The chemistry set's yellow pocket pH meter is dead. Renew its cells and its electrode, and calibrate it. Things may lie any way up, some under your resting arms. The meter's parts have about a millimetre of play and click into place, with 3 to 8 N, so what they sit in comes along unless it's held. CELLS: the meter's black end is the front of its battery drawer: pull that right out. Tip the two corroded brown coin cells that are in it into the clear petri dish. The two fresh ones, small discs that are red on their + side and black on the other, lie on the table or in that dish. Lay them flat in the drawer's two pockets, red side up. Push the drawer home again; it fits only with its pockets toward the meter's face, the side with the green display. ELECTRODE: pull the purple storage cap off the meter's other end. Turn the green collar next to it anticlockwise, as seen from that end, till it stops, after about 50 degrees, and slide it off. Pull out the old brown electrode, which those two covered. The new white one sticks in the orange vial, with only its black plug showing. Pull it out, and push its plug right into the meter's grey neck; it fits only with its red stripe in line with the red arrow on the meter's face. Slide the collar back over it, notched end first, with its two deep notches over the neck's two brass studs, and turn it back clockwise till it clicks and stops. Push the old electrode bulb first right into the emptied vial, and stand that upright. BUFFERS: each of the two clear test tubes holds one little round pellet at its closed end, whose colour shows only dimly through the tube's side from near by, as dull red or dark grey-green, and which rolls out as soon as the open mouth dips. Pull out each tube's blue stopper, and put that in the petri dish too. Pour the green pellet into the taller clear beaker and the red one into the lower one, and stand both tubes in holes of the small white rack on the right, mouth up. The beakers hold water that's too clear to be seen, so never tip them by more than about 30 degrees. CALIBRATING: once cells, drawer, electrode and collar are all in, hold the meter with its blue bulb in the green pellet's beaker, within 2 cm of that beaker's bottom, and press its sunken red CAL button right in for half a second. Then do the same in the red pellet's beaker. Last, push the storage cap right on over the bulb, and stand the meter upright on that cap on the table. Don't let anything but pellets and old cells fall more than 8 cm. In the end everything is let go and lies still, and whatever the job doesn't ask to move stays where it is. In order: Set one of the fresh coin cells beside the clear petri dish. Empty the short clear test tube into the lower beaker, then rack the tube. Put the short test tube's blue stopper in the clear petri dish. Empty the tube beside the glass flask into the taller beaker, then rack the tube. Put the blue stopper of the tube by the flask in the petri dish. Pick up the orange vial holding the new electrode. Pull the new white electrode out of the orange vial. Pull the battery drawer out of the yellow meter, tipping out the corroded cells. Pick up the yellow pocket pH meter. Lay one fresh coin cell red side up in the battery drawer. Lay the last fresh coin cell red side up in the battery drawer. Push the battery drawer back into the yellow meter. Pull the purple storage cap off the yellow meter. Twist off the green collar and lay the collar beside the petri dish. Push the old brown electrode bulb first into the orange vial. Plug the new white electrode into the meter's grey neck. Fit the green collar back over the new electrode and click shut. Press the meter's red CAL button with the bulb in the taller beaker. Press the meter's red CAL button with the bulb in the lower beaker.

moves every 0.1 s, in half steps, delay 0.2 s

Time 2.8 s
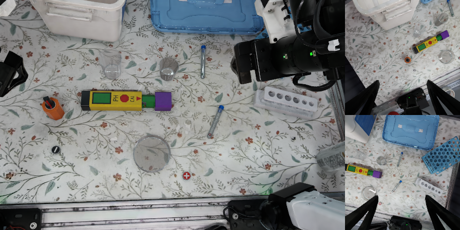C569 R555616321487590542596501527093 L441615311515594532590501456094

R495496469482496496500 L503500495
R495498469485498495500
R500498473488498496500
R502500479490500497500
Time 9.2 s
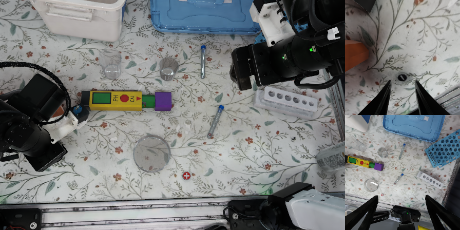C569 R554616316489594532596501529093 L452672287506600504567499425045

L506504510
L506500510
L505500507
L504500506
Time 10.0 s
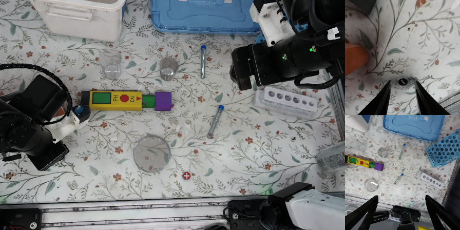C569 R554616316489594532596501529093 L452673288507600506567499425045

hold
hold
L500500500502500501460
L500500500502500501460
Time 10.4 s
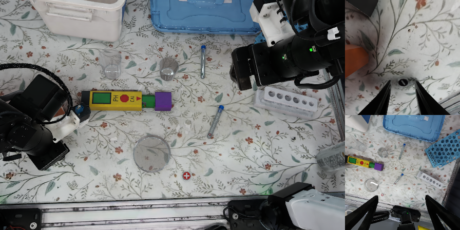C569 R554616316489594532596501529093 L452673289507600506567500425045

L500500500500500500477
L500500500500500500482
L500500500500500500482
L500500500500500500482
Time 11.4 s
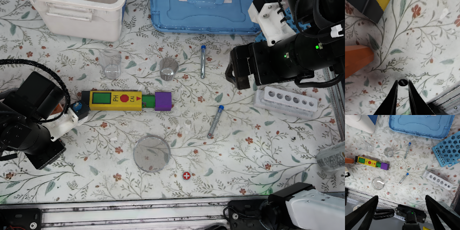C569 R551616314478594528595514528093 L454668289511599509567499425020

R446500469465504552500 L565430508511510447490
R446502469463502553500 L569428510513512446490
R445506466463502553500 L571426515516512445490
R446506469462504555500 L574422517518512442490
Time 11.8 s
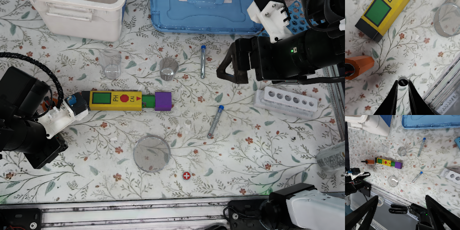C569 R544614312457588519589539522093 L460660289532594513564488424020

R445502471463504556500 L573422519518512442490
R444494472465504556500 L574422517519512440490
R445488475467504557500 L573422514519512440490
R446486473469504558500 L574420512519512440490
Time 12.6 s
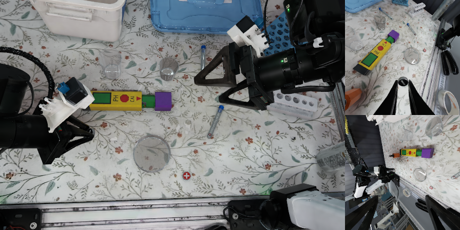C569 R530617304421561498561579499093 L477644292572566520549471418020

R452472476471502559500 L574396512526514435490
R452470476473500558500 L573390514528514436490
R458468481476500553500 L572386513530514435490
R463466488481500547500 L567386513530512435490
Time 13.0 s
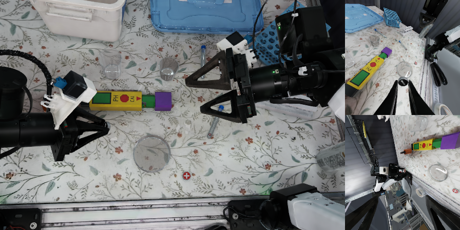C569 R524618301410542495543590487093 L484638293585548522541465416020

R468464493486498542460 L564384511530512435490
R471466495488498537460 L560378510532510436490
R481468497493496528471 L542390505530508448490
R486468497497496523490 L535390502531508451490
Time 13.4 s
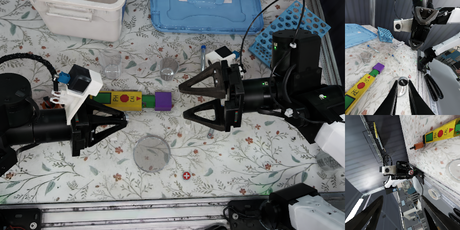C569 R518618297402520495521594474064 L495630295595522521529460413020

R488470496498498521495 L529398501529506454490
R488482492497496519500 L530410499526506457490
R491484491497496514500 L521422499524504465490
R487482496502498510500 L508430497523502471490
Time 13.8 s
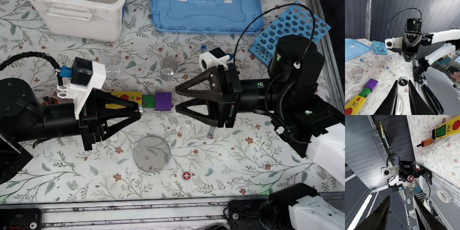C569 R516615297401509495511594469045 L500622296598504519519461410020

R482490496503498508500 L502438496520500478490
R481500497 L500450496517500484490
R480506504 L502460496513500487490
R481506506 L501464498512500488490
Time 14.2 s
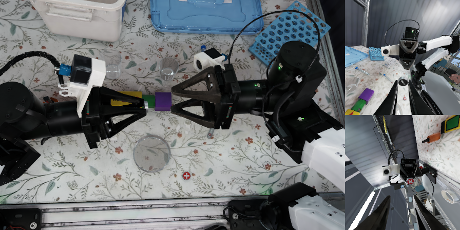C569 R513613296400504492506595469045 L502617296598495517514464408020

R481506506 L501466498514500489490
R485508508 L501472498512500490490
R491508509 L501478498508500493490
R497508510 L500486500504500496490
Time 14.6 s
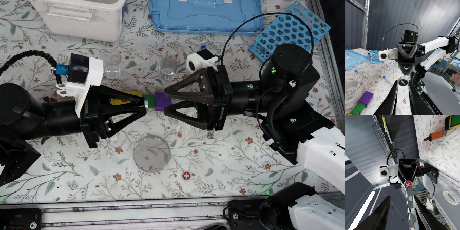C569 R510613295400503491506595469045 L502615296598491517513466407020

R498506508 L501494503
R498508508 L501496503
R498508508
R499508506
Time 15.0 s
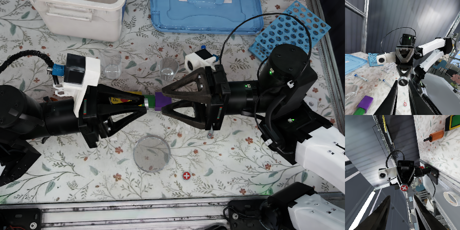C569 R510613295400503492506595469045 L502613295598488517512468406020

R501506503
hold
hold
hold
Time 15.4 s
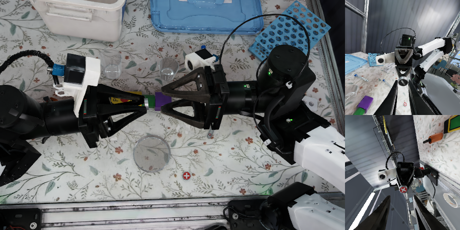C569 R509614296400503493505595469045 L502613295598488517512468406020

hold
hold
hold
hold
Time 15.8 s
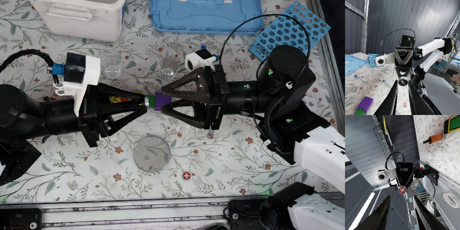C569 R509614296400503494505595469045 L502612296598488517512469406020

R490500497
R484500496
R478500496499502497500
R479500498
R482498500
R483496503
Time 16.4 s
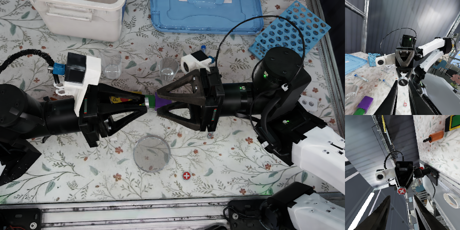C569 R507614295400504493506595469045 L502612296598488517512468406020

R480496504
R482494505
R487490505
R492484507
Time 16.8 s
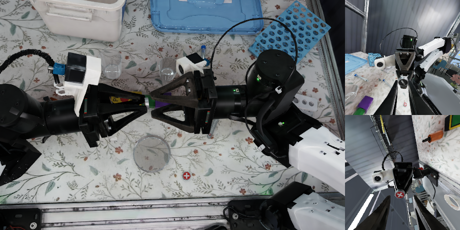C569 R505615294400505494507595468045 L502612296598488517512468406020

R493482505504502504500
R494482504504502504500
R494482504
R496486503
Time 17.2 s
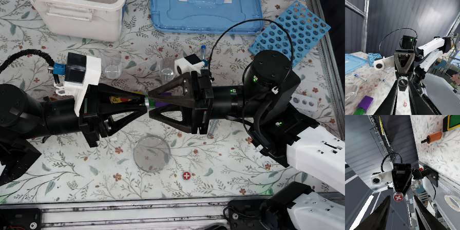C569 R504616295400506495507594467045 L502612296598488517512468406020

R498488504
R499490502
R499494502
hold
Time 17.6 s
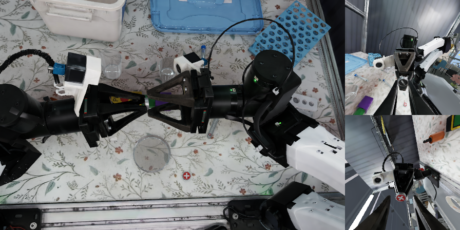C569 R504614295400504495506595468045 L502612296598488517512468406020

hold
hold
R500500500500500500460
R500500500500500500460
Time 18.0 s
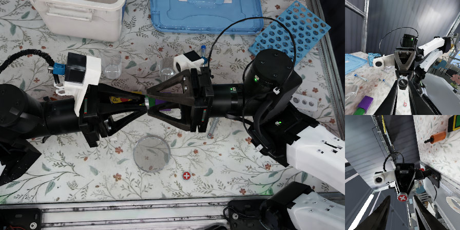C569 R504614295400504495505595469045 L502612296598488517512468406020

R500500500500500500478
R500498500500500500481
R500498500500500500481
R500498500500500500481
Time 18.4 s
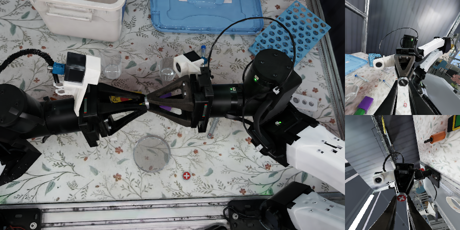C569 R504614295400504495506595469020 L502612296598488517512468406020

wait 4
L500502500500500500525
L500502500500500500525
L500502500500500500520
R501504498
R501506498
R501506498
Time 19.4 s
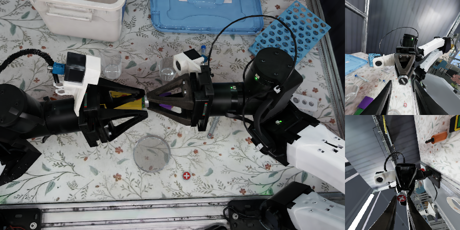C569 R503613295400504495505595470020 L502612296598488517512468406043

R516506499 L485504499
R530506502 L470506496
R530516504500500491490 L444504501499494502500
R522528500500498482490 L422500504500490500500
R513538495501496476490 L412498506499488502500
R509528496501496480490 L442508500496494503500
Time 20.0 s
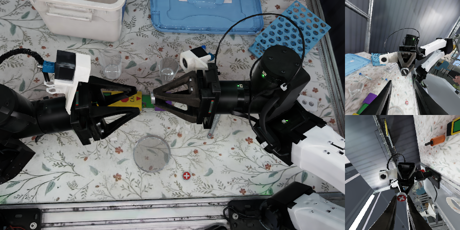C569 R506613297400505497506595469020 L497612297597488521516469406043

R509532496503496477490 L445518502493494505500
R507538499504498473490 L439522510490492506500
R506542501505498467490 L420518518490486506500
R504540500504500473490 L445516508491492504500
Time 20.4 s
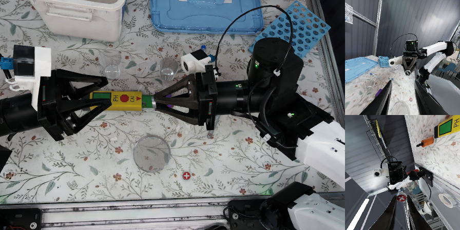C569 R507616296401515495516594470020 L485609300595486528523472407043

R503548499501500471490 L450516506489492504500
R501554498501498467490 L445518513487490505500
R498550504503498463490 L427514526487482503500
R501538503503498472490 L450514515489488504500
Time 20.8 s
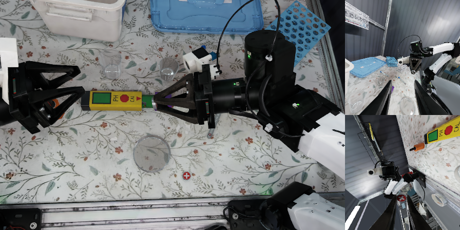C569 R507620297404528497528592472020 L474608304592487537533472410043

R500542500503500472490 L453512514490490502500
R499548497503500468490 L442508518490488502500
R493548501503498463490 L424502527493482501500
R498536504503500472490 L449498517495488502500
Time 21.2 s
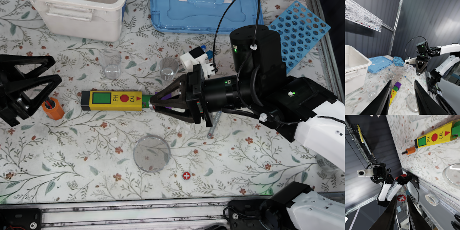C569 R506624298409541497540588474020 L464608308587489547543470414043

R496544504504500466490 L479496505
R492554503503500457490 L499496497
R482560505505500449490 L502498496
R484566510505502445490
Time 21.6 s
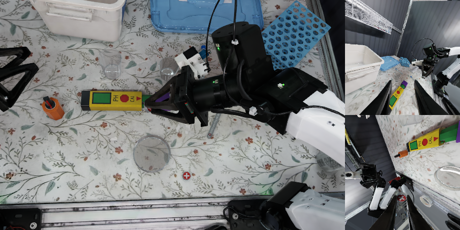C569 R504629299416554498553581476020 L455609312583490555550469419043

R488572510507504441490
R490576511507504441490
R491578509508504439490
R493580510506504438490
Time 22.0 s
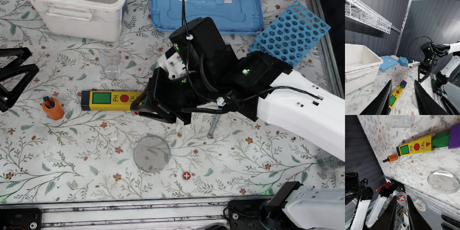C569 R498636300432573499571567479020 L456608311584491554549469418043

R494582513506506438490
R496582512506508438490
R502588510504508437490
R505590507505508436490
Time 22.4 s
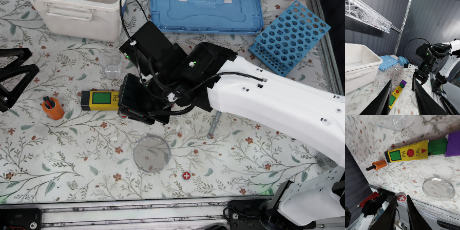C569 R492646301453588503587547483020 L456608311584491554549468419043

R512590508504508437490
R518584504504508442490
R525572504503506450490
R531560500502506461490
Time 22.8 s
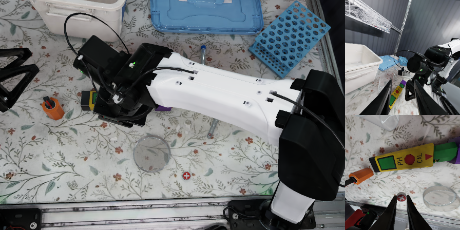C569 R486658303477597507596524484020 L456608311584491554549468419043

R535550497500506469490
R536542495500504473490
R530538495500504478490
R527536495499502479490
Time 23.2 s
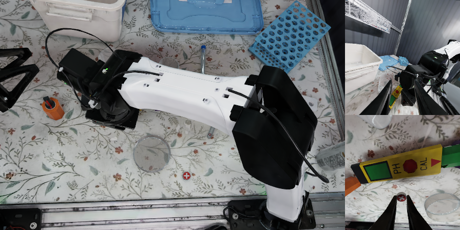C569 R485665304490599509598512483020 L456608311584491554549468419043

R525534495498502481490
R525532495497502483490
R525532495498502486490
R523528494497502487490
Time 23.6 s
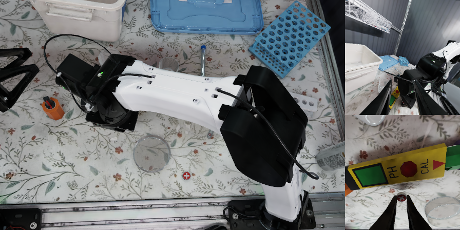C569 R486669304493599510598508483020 L456608311584491554549468419043

R523528494497502487490
R527528491496502485490
R529528492496502485490
R529526492496502485490
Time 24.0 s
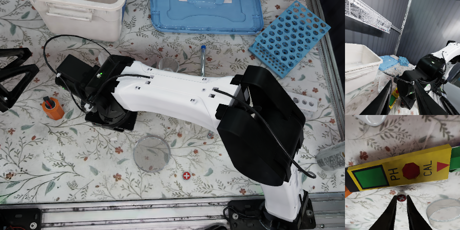C569 R485669305493599510598509483020 L456608311584491554549468419043

R529524492496502485490
R529524492496502485490
R527520491497502487490
R524514492496502489490
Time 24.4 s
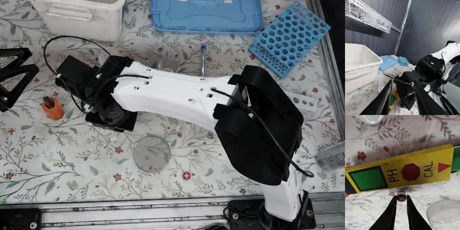C569 R486670305494599510598508482020 L456608311584491554549468419043

R520508492497500492490
R513504493
R509504496
R504502497
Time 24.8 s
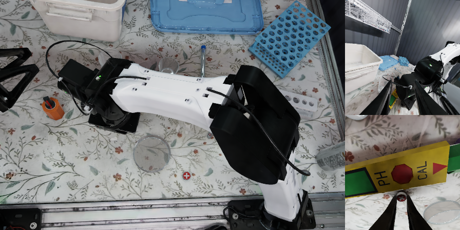C569 R488672304498600509598503482020 L456608311584491554549468419043

hold
hold
hold
R498500499500500500524
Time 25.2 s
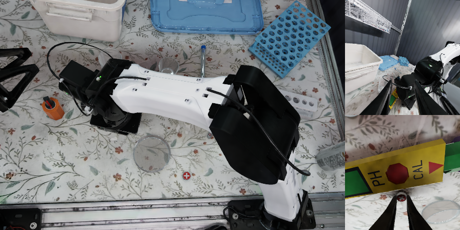C569 R489672304500600509598502482020 L456608311584491554549468419043

R498500499500500500524
R500500500500500500520
hold
hold
hold
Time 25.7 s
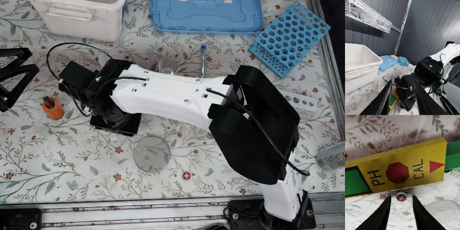C569 R489673304500600509598502482042 L456608311584491554549468419043

R509476504499502502500
R517452506
R541438512496506503500
R558424518495508506500
R569418523493510510500
R576428518490508511500
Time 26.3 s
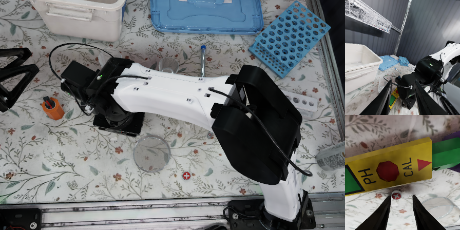C569 R491672303503600507598499482042 L456608311584491554549468419043

R578440510488506510500
R576450504487504509500
R577454507487504509500
R578456510488504512500
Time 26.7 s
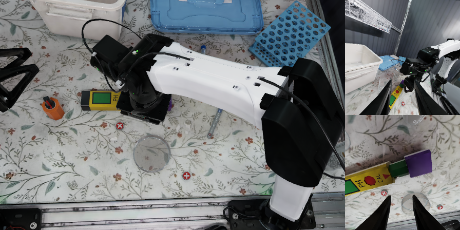C569 R505662308501600504596500473042 L456608311584491554549468419043

R577460507488502512500
R580466506488502512500
R578474505488502512500
R577480503488502512500
